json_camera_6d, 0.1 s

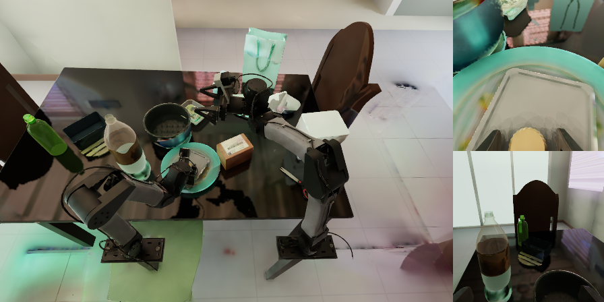R -84 -168 773, -99 -15 1, 13 -81 58, 92. L -160 61 983, 14 -41 90, 98 17 -8, 49. Camera 897, 2 -57 -82
{"right": {"position": [-0.084, -0.168, 0.773], "rotation": [0.077, -0.575, -0.815, 0.125, -0.805, 0.580], "gripper": 0.092}, "left": {"position": [-0.160, 0.061, 0.983], "rotation": [0.123, -0.896, -0.426, 0.982, 0.172, -0.077], "gripper": 0.049}}

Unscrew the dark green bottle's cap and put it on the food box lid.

{"right": {"position": [-0.084, -0.168, 0.773], "rotation": [0.077, -0.574, -0.815, 0.124, -0.806, 0.579], "gripper": 0.092}, "left": {"position": [-0.158, 0.061, 0.982], "rotation": [0.122, -0.895, -0.428, 0.980, 0.176, -0.089], "gripper": 0.050}}
